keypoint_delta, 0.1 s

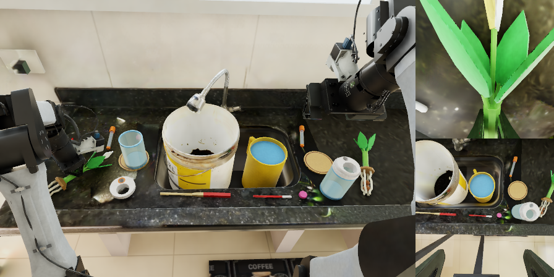R 263 333 408, -4 88 47, 100 2 4, 92. L -391 672 496, 4 100 4, 71 0 -70, 16. Camera 702, 3 71 70, 100 -4 0

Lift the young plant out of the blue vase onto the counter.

R500500500 L500499501496499501502499495
